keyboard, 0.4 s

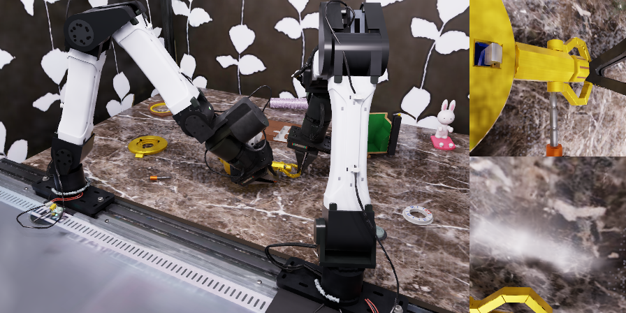R 153 501 855, -20 98 5, 94 21 -26, 5. L 80 495 806, 63 69 34, 77 -60 -21, 9. Camera 527, -1 48 88, 100 1 0

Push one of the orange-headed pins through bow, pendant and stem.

R> x5 L> d2 w6 x9
